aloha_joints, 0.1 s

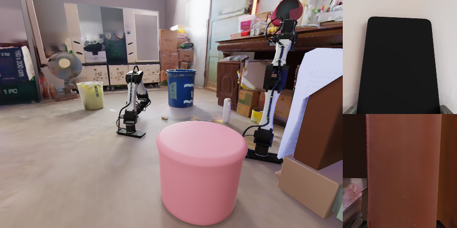R joints -13 101 143 -44 12 -90, 427 -532 589, 91 -42 -2, 2 0 100, 58. L joints 13 113 60 -35 -45 -86, 292 590 14, -13 70 -71, 98 18 0, 74. Camera -900 -239 512, 88 34 -32, 36 -93 0
[0.231, 1.977, 1.054, -0.606, -0.788, -1.509, 0.78, -0.224, 1.756, 2.502, -0.769, 0.215, -1.570, 0.62]

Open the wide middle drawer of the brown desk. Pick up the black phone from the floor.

[0.229, 1.880, 1.101, -0.766, -0.778, -1.512, 0.35, -0.183, 1.668, 2.386, -0.742, 0.257, -1.570, 0.18]
